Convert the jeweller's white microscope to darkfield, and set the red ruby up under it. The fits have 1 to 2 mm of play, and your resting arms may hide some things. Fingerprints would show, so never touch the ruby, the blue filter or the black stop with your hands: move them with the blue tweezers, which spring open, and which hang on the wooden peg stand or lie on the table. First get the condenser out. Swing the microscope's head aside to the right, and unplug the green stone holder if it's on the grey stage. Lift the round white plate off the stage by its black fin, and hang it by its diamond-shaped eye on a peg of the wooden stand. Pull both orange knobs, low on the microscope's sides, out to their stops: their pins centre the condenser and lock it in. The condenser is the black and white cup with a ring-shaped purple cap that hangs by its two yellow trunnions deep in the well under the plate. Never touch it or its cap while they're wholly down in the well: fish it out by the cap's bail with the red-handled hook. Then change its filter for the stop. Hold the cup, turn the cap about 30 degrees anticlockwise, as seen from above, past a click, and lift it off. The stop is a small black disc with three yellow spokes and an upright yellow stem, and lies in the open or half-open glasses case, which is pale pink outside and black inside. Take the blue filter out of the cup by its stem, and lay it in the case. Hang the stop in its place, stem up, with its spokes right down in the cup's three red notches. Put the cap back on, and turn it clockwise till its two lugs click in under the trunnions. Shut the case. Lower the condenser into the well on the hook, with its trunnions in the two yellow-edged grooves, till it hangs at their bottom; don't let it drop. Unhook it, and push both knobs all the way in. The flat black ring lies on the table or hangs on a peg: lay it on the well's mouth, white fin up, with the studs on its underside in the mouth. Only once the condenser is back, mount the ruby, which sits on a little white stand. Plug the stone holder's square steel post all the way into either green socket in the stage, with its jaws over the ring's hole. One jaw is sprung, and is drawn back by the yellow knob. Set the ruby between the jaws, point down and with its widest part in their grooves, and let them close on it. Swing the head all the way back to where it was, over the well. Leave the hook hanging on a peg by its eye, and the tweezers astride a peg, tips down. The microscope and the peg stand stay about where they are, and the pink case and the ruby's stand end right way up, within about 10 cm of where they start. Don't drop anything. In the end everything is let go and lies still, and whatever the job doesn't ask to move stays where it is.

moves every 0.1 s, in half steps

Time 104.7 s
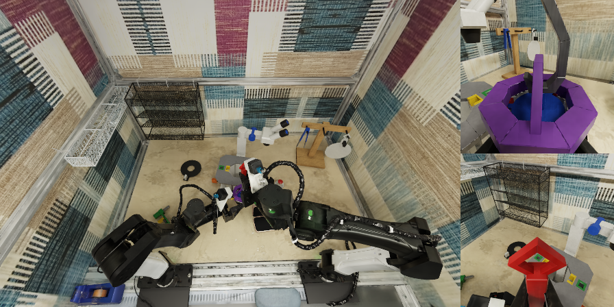C551 R509631338455522586589500546014 L512672337589500545545500411056

R501510502
R503506501
R503506501
R503506501
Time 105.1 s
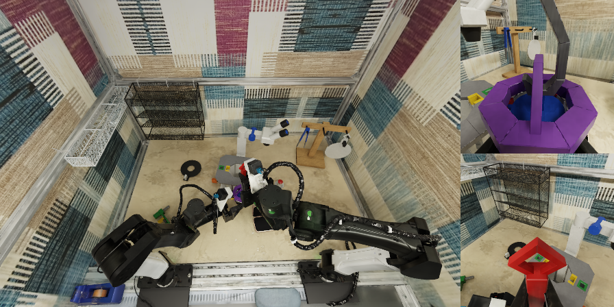C551 R509632338455522587589501546014 L512672338589500545545500411056

R503504501
R503506501
R504504500
R504504500
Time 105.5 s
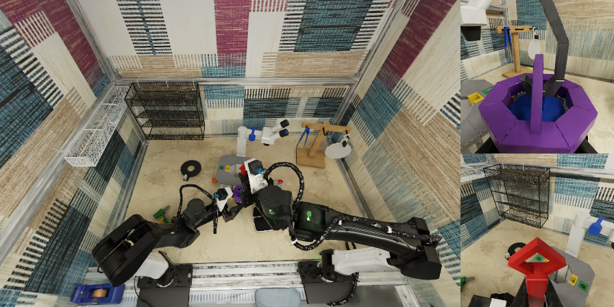C551 R509632339455521587589502546014 L512673338589501545545500411056

R503504501
R503504501
hold
hold
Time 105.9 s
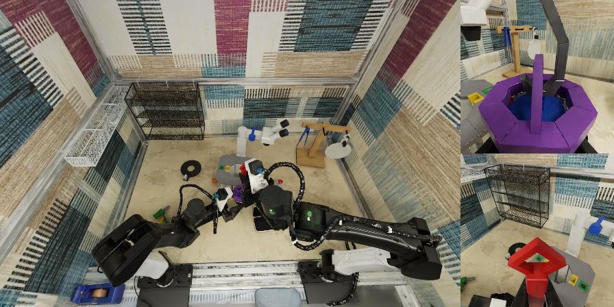C551 R509632339454521586589502546014 L512673337589501545545500411056

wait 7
R500500500
R500496500
R500494500
R500492500
R500492500
R500490500
R503490496
R505490491
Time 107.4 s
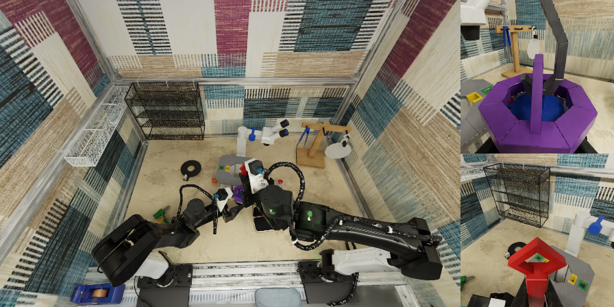C551 R509632338455522586589501546014 L512673337589501545545500411056

R507490488
R510490484
R511490481 L499498503
R512492479501502502490 L498498505
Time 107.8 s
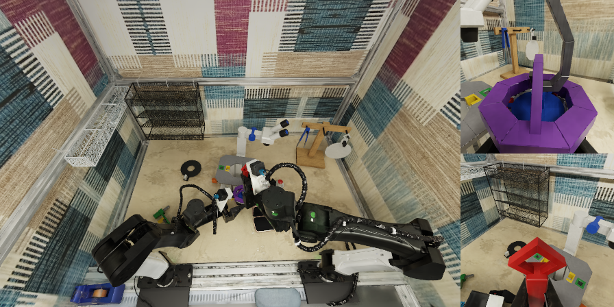C551 R511631337455522586589500546014 L512672337590500544544500410056

R510494480 L498502505
R510496480 L498504505
R506498486 L498506505
R505496491501502506490 L500510504
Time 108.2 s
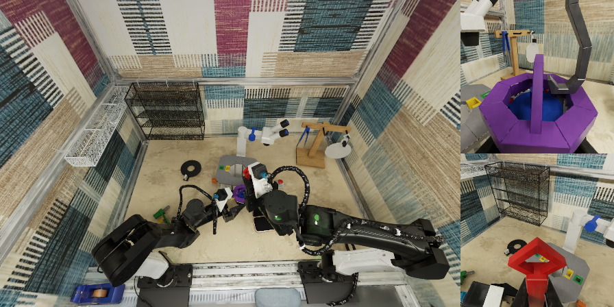C551 R512631335455522586588499547014 L512671337590498544544501410056

R502496495501502506490 L499510503
R502496495501502506490 L501510502
R500496496 L501508502
R500494496 L501508502
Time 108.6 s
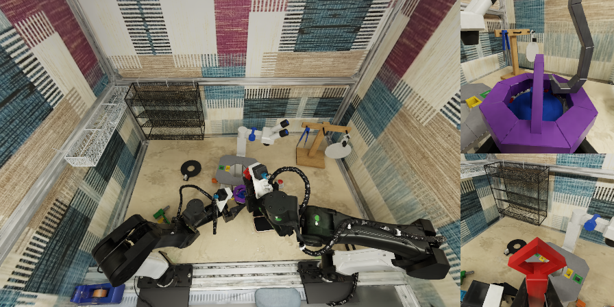C551 R512632335455522587589499546014 L512672337590499544544500410056

R500494496 L499506503
R498492496 L499504503
R499492498 L501504502
R497490499
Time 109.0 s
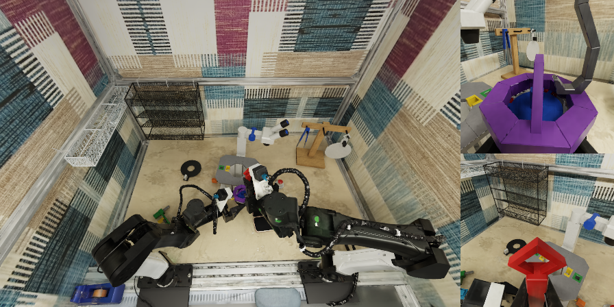C551 R512632334456522587589500546014 L512672337590500544544500410056

R498490501
R498490501
R498492501
R498492501
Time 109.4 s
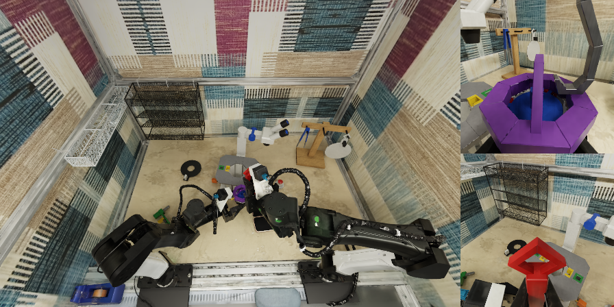C551 R512632334455521587589501546014 L512672337589500545545500411056

R500494500
R500496500
hold
hold
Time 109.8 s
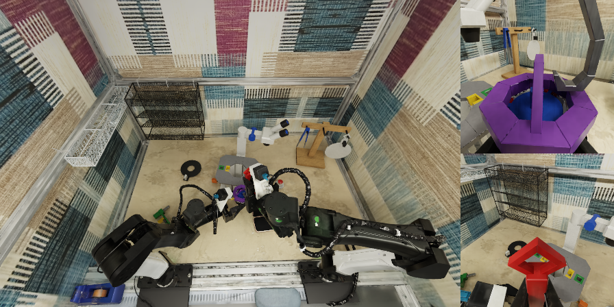C551 R512631334455521587589501546014 L512672337589500545545500411056

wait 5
R502482499
R504464498
R519454502499506498490
R534452506497510499490
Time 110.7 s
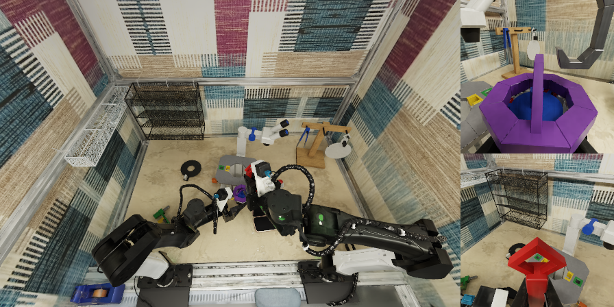C551 R513626334455520587589503545014 L512672337589500545545500411056

R559476516496518497490
R582496527496524493490
R578504529496524493490
R580518537496524493490
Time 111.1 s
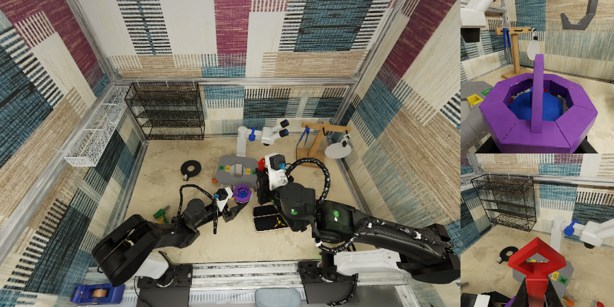C551 R523622337462520590592505538014 L512672337589500545545500411056

R576534541496522491490
R576546545497522488490
R568550545497516490490
R559550544498512492490
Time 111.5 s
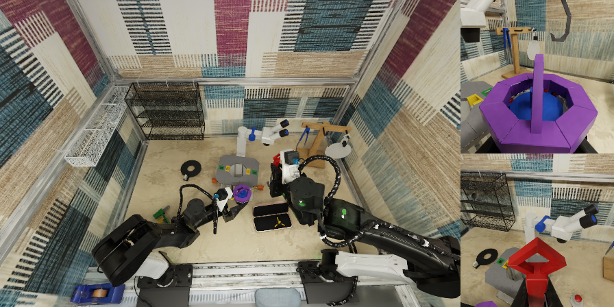C551 R537628345475522594597503525014 L512672337589500545545500411056

R555546549499508494490
R529528532
R527524533501500497490
R531524536502500499490
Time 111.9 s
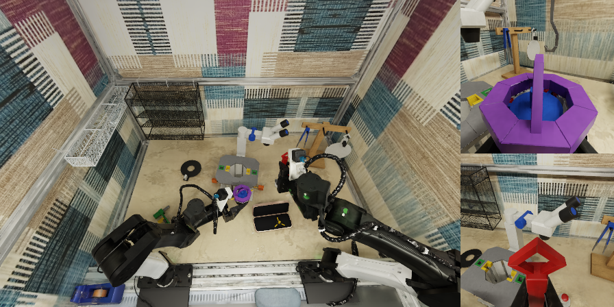C551 R545634351481523596598502519014 L512672337589500545545500411056

R548534548501506497490
R530524534
R526522534502500499490
R532524538502500499490
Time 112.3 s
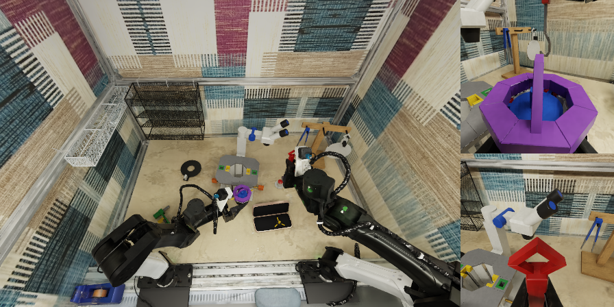C551 R553639357487523596599501513014 L512672337589500545545500411056

R550534549502504499490
R531522536
R526518534504498500490
R528518540504498500490
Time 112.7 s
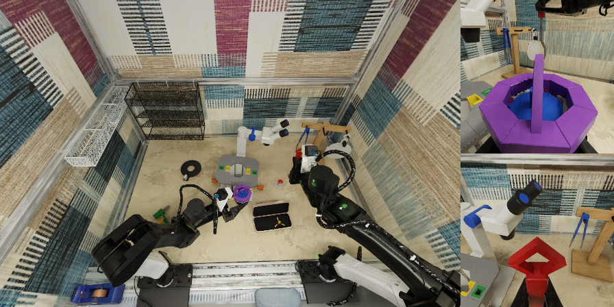C551 R562643363492523597600501508014 L512672337589500545545500411056

R547530551504504498490
R530522539
R524524540504500498490
R529522546504500500490
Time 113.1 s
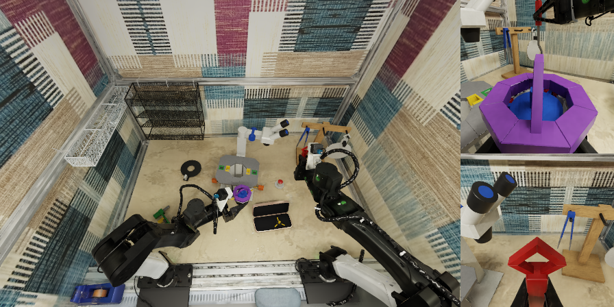C551 R570648369497523597600501502014 L512672337589500545545500411056

R547532555504504498490
R534524541
R528522540504500498490
R535518545506502499490
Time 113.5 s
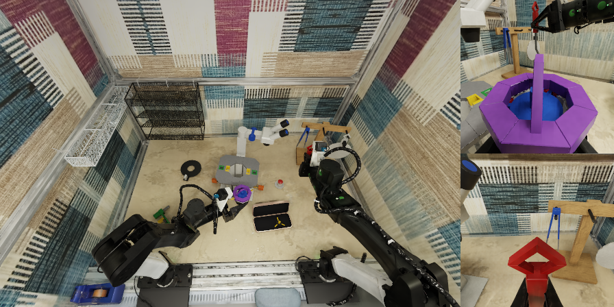C551 R578653376502524597600501497014 L512672337589500545545500411056

R550528556506506499490
R536526542
R534522541504502498490
R537516544506502499490
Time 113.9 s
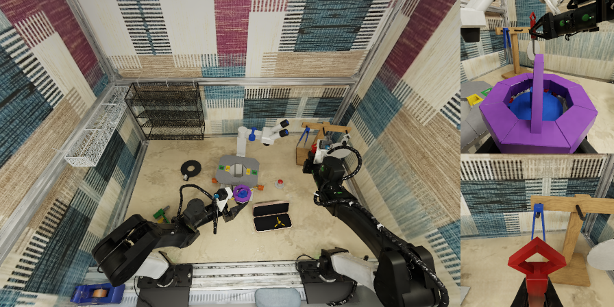C551 R586658382508524597600501492014 L512672337589500545545500411056

R553524554505506497490
R538518542505504497490
R534512543508502498490
R539506548510502497490
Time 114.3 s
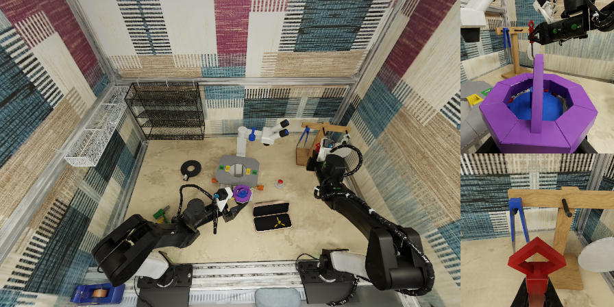C551 R594664388512525596599501487014 L512672337589500545545500411056

R548512552508504498490
R547512551507506496490
R535492550512502497490
R530478548514502497490
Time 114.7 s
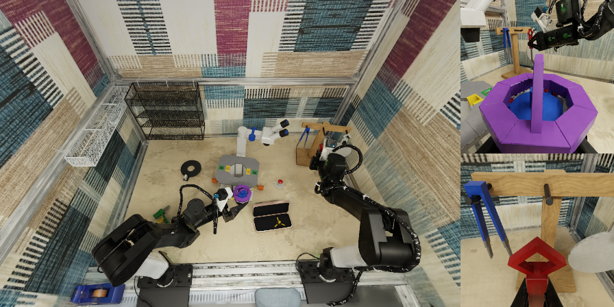C551 R602671394517527595598500482014 L512672337589500545545500411056

R520474537513500498490
R515476535510500497490
R510480535510498497490
R511484537507498496490
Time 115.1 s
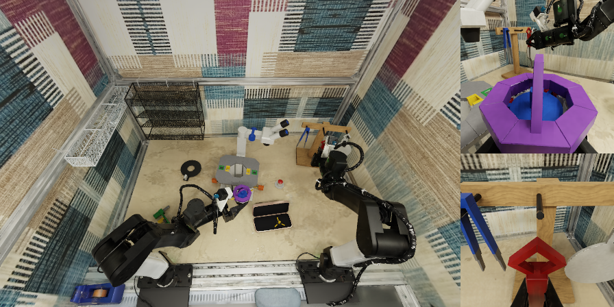C551 R604670398518524595598501481014 L512672337589500545545500411056

R510488531505498497490
R507486528505498497490
R505484529505498497490
R507484532505498497490
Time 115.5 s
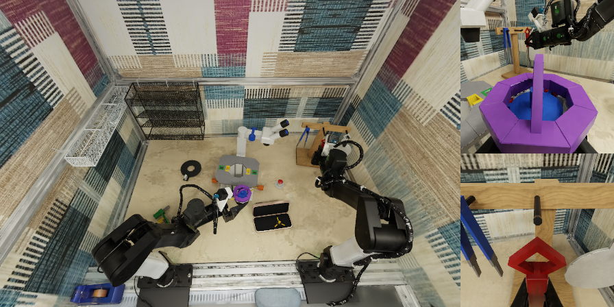C551 R605670400519524595598501481014 L512672337589500545545500411056

R507486532505498497490
R506486526505498497490
R503488521
R503486516
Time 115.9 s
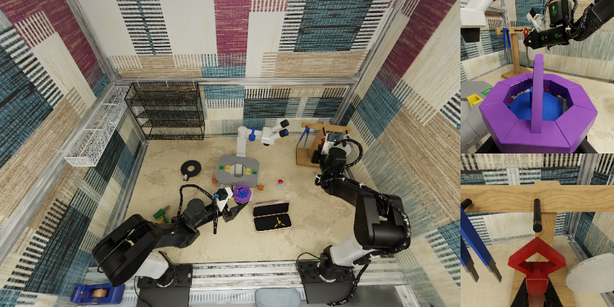C551 R605670402519524595598501481014 L512672337589500545545500411056

R503486516505498497490
R503486516
R503486516
R502488513
R501492506
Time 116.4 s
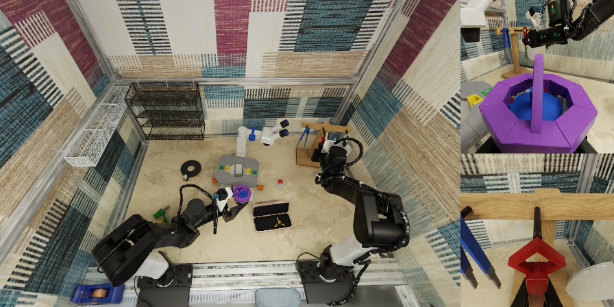C551 R606669403518522596598500481014 L512672337589500545545500411056

hold
hold
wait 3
R502500504
R503500510
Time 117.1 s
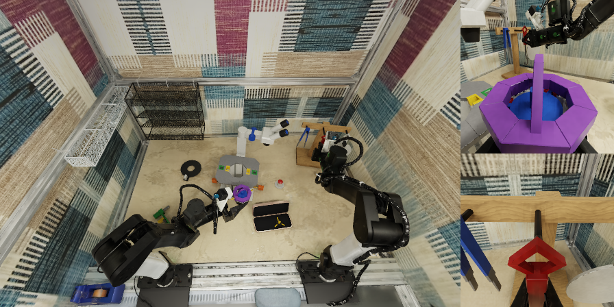C551 R606668404518521596598500482014 L512672337589500545545500411056

R503500512
R504502513
R503502512
R502504513
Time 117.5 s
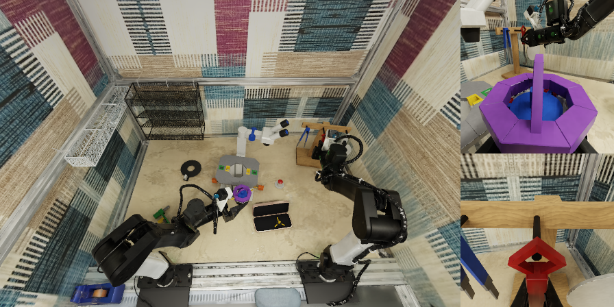C551 R607668406518521596598500482014 L512672337589500545545500411056

R502504513
R502506513
R503508514
R503508514
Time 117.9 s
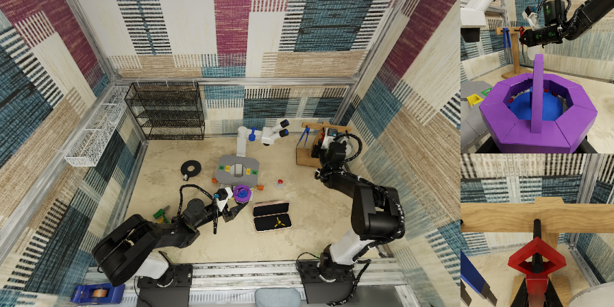C551 R607668409518521596598500482014 L512672337589500545545500411056

R503508516
R503504516
R502502513
R501502511
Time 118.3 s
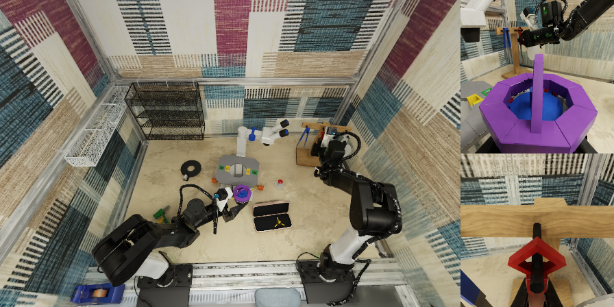C551 R607669411518521596598500482014 L512672337589500545545500411056

R501504511
R503510510
R502512508
R502510504
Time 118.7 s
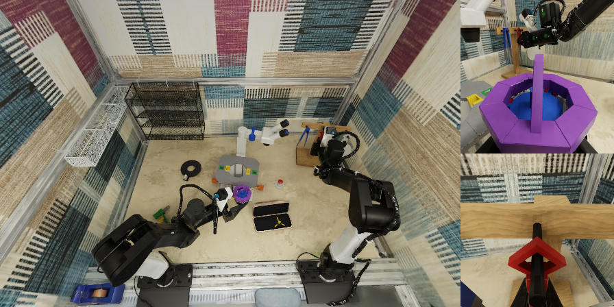C551 R608670413518522596598500482014 L512672337589500545545500411056

hold
hold
hold
hold
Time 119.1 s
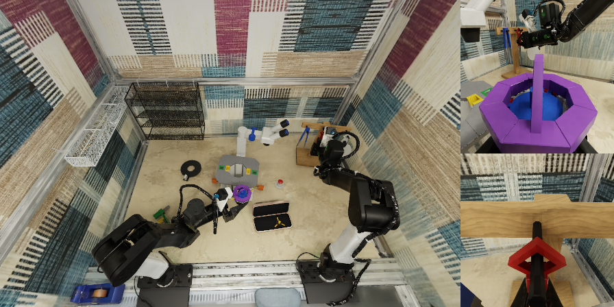C551 R608671413518522596598500482014 L512672337589500545545500411056

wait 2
R500500500500500500523
R500500500500500500523
R500500500500500500518
hold
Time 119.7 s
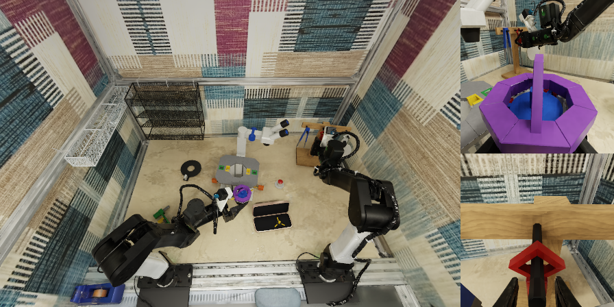C551 R608670413518521596598500482035 L512672337589500545545500411056

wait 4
R497496475
R492490453
R482486431499496498500
R474478419499492498500
R456476419496480495506
